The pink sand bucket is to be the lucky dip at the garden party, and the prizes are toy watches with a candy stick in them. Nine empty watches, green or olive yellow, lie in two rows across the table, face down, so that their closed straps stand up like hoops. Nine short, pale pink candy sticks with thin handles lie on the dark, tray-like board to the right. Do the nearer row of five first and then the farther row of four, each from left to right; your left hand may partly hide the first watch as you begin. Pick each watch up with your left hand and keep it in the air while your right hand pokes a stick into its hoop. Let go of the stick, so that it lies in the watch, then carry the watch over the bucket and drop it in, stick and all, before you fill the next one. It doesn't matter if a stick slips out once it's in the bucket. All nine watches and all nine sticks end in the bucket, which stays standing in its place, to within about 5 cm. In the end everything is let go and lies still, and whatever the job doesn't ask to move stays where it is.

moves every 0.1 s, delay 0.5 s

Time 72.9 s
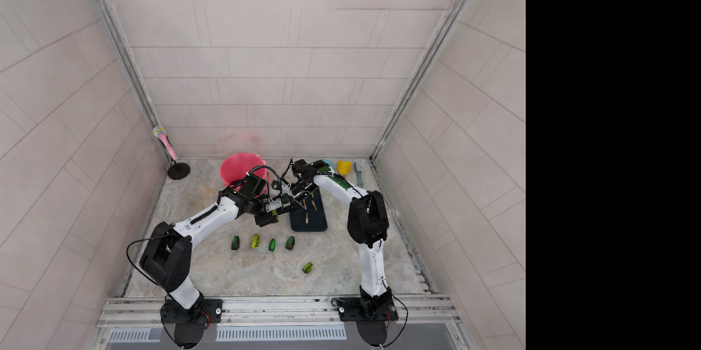C550 R513686358429560462516462409005 L512686357560577522480488597060

R501498499500499500513
R501499499
R508499499 L500499498
R515499501501498500500 L500500497
R528502512503502500500 L492500494498501501490
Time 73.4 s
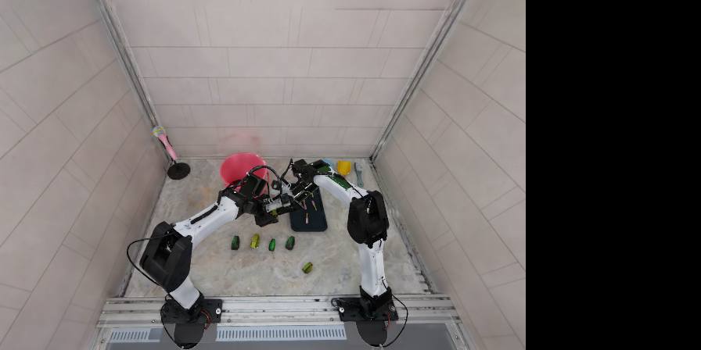C550 R513686358429560462516462409022 L512687357559577522480488597060

R538505524505507501500 L485499490496502502490
R541508535509520501500 L476490491495502503490
R538510541514531502500 L470478495494501502490
R534509537515537501500 L473457509498499499490
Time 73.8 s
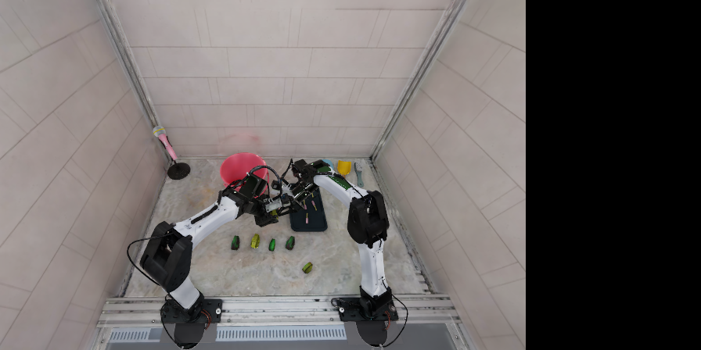C550 R514686358429559462517462409022 L512687357559578522480488597060

R531506539517539500500 L480443517
R532507542517541498500 L484440529503500496490
R535511543516542497500 L485448537503500495490
R538513543515544496500 L480474546501499496490
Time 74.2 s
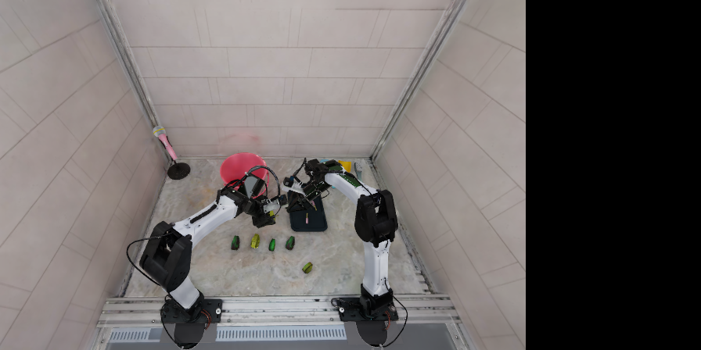C550 R529690364423560480496464407022 L506685358556581519480491598060

R541511543515545495500 L478489553500498497490
R543509542514545494500 L478499556501498496490
R545507542515546493500 L478501558502497496490
R547507540514545492500 L481504553503498496490
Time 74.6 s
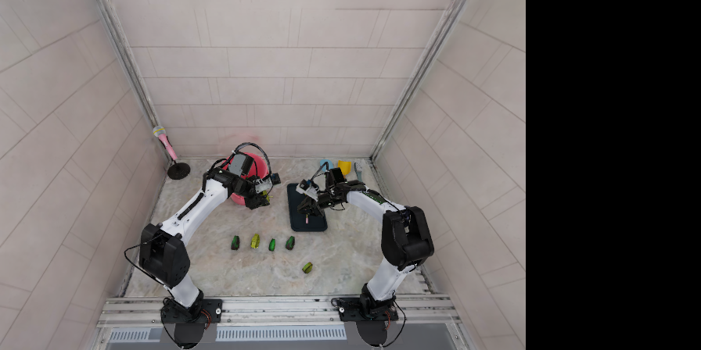C550 R538693366422562510466473410022 L502664370560575528477482596060

R548508536513545491500 L483505549504498496490
R544507532512541491500 L488512537503499496490
R539505528511537491500 L491517528502500496490
R530502524510530492500 L494516518501500497490
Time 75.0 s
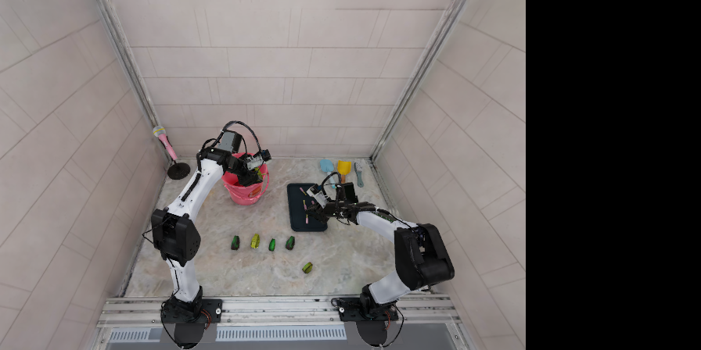C550 R549700371438566543432482429022 L495660392560572535471479593060

R525501521508525493500 L496513512
R518502517506517495500 L499507507
R513505513504512496500 L500505503
R509505510503508497500 L500507501
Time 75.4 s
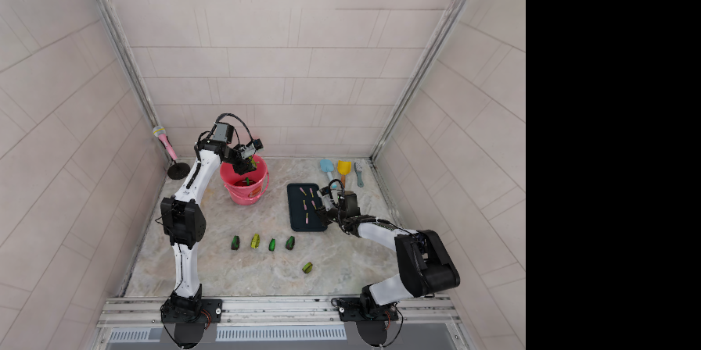C550 R561707375464568564410492458022 L489664406560570539467477592060

R507504509503506497500 L499508500
R505502509504505498500 L499508499497501498490
R505501509504504498500 L499508499497501498490
R504501509504504498500 L499508499
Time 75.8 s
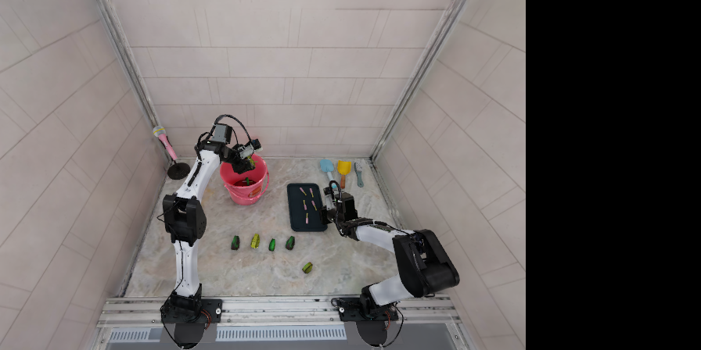C550 R565708378478568570404497473022 L488666409561568541467475591060

R504501509504504498500 L499507499
R504500508503503498500 L500504499
R503499506502502499500 L501501500
R502498504
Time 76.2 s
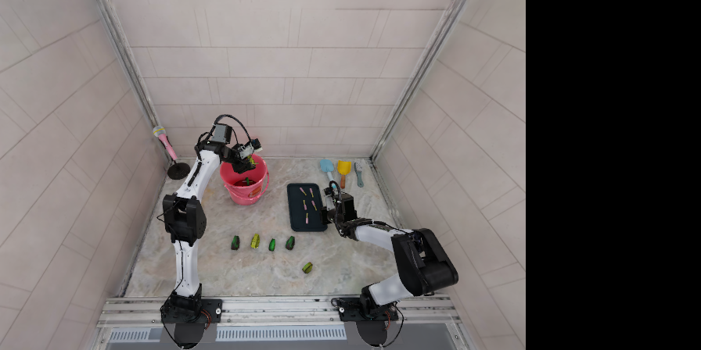C550 R566708378479568571403497474022 L488666409561568541467475591060

R501498503
R500499502
hold
hold
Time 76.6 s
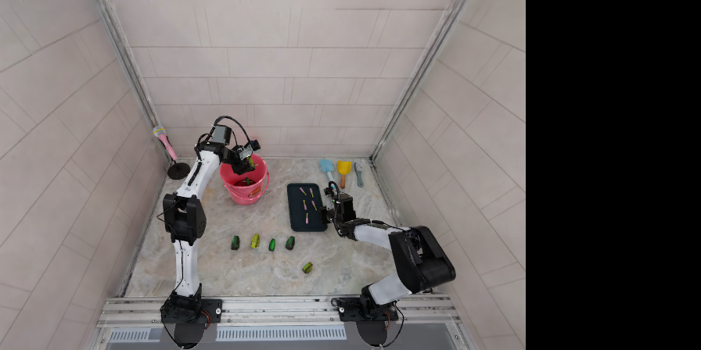C550 R566709379482567573403499477022 L488668409562568539467478592060

hold
R500498501
R500498501
R496498507502501500500 L500500500500499501514
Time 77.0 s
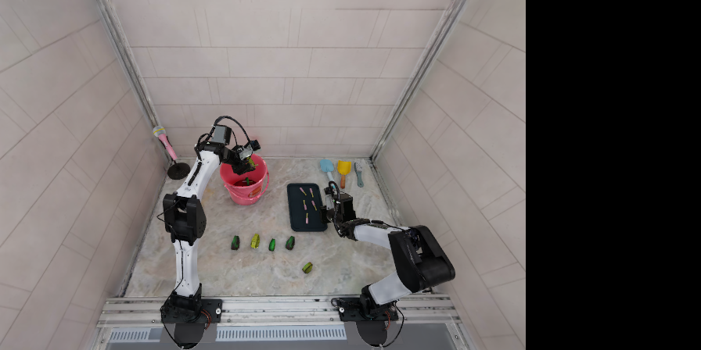C550 R567709380483566573403500477022 L488668409562568539467478592060

R492498513 L500499500500499501514
R485504520503501501500 L500500498499500501510
R479508524503500501500 L500502496
R483513518503500501500 L503499488495503501500
R489514511 L506496479493506502500
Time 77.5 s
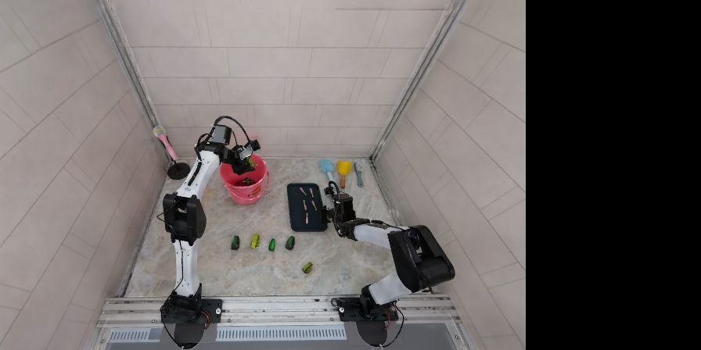C550 R567709380483566573403500478022 L488668409562568539467478592063

R496513503502500500500 L514486466492512501500
R499513499500500500500 L522478456493517501500
R499509497 L534481442494525500500
R500507496 L540488432494530500500
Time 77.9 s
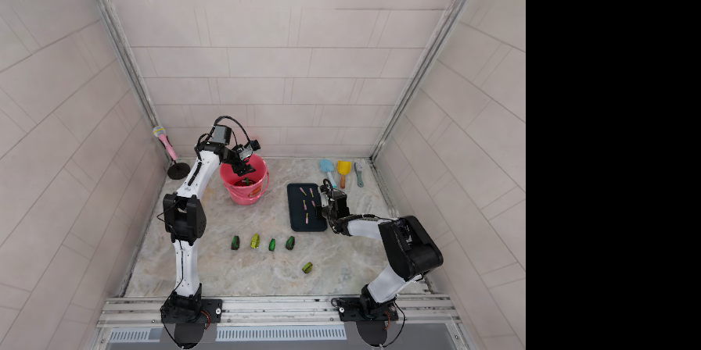C550 R561714386483566573403500477022 L488668408562569537468479592072

R500505495 L541498426494532501500
R500505495 L539498425496532501500
R500506495 L536504426498531501500
R500506495 L534507428499529500500
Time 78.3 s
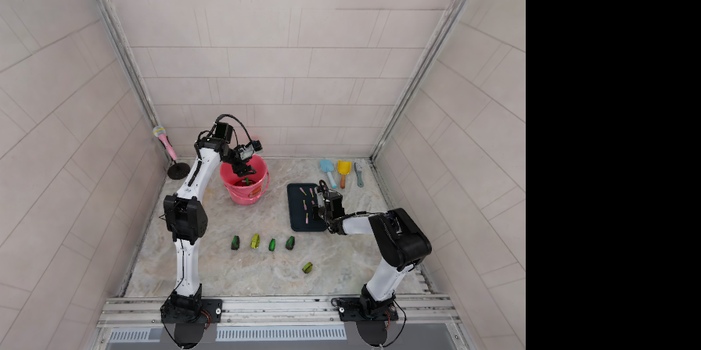C550 R561717387483566574403500478022 L495663398566571524483482597072

R500506495 L531513430500528500500
R500505496 L530518434500527500500
R499502498 L529522436501526500500
L529524438501526500500
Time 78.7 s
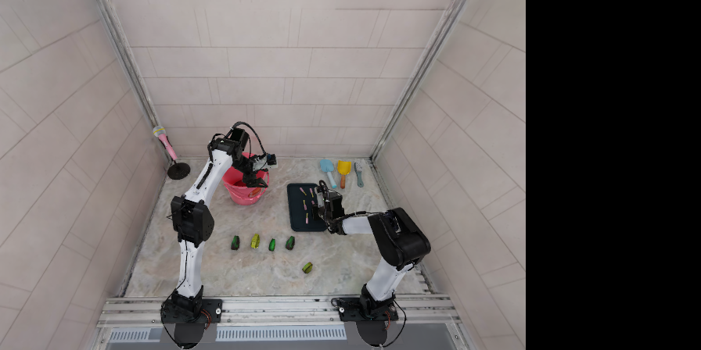C550 R561717387483565574403500478022 L509668378568573498515488598072

L529524438500526500500
L529523439501526500500
L529526440500525501500
L528532441499524502500
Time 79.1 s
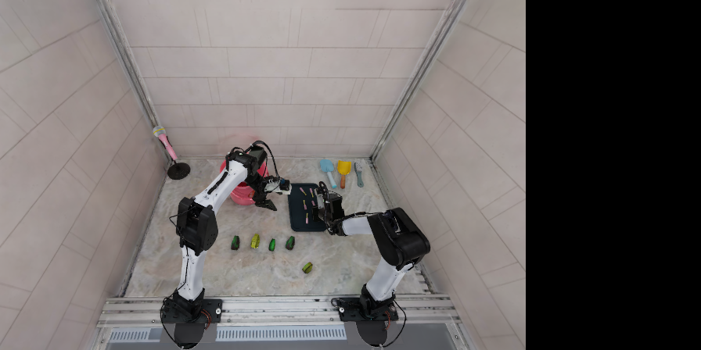C550 R561718386483566573403500477022 L519680356561575476543494590072

L527538447499521503500
L525543453498517504500
L520542464499511503500
L516538474500505502500
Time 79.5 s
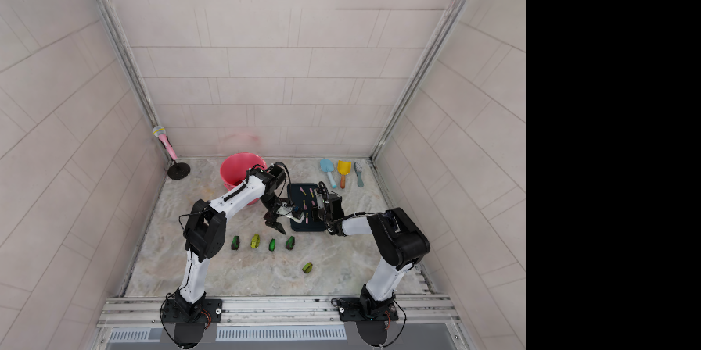C550 R561718386483566573403500477022 L530689337552576460566494575072

L511533481500502502500
L509529486
L509527489499499503500
L509525490498498505500
